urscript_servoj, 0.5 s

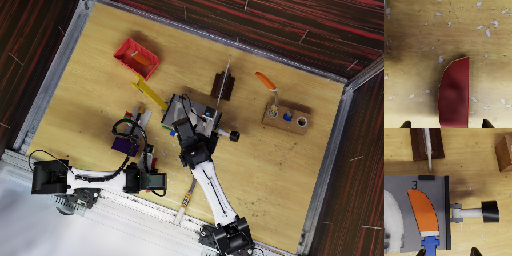R joints 42 95 82 -54 31 39, 336 -112 196, 60 -15 -79, -8 -99 13, 37. L joints -70 92 53 -46 -19 -73, 147 66 52, 33 5 -94, 8 -100 -3, 57. Camera 69 -144 1469, 20 7 -98, 33 -94 0
servoj([0.7393, 1.6517, 1.4265, -0.9457, 0.5455, 0.6760]) # right
rq_move(155) # right
servoj([-1.2280, 1.6116, 0.9175, -0.8034, -0.3322, -1.2811]) # left
rq_move(100) # left

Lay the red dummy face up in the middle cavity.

servoj([0.7393, 1.6527, 1.4265, -0.9457, 0.5455, 0.6760]) # right
rq_move(152) # right
servoj([-1.2071, 1.6581, 0.8522, -0.6548, -0.3236, -1.2560]) # left
rq_move(98) # left
